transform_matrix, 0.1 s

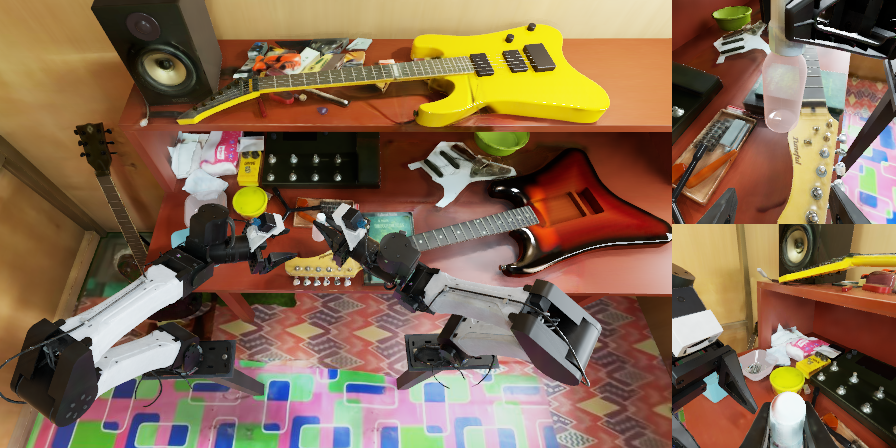R 233 -16 236, 63 78 2, 78 -63 0, 20. L 218 64 162, 27 -87 -42, -96 -29 -3, 61. Camera -148 -45 931, 47 0 -88, -3 -100 -1
right matrix: -0.015 0.780 0.625 0.233 -0.014 -0.625 0.780 -0.016 1.000 0.003 0.020 0.236; gripper: 0.020
left matrix: 0.090 -0.957 0.274 0.218 -0.410 -0.286 -0.866 0.064 0.907 -0.035 -0.419 0.162; gripper: 0.061

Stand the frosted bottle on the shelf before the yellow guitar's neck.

right matrix: 0.027 0.705 0.708 0.258 0.060 -0.708 0.703 -0.035 0.998 0.024 -0.061 0.257; gripper: 0.010
left matrix: 0.102 -0.953 0.286 0.211 -0.386 -0.303 -0.871 0.077 0.917 -0.021 -0.399 0.160; gripper: 0.062
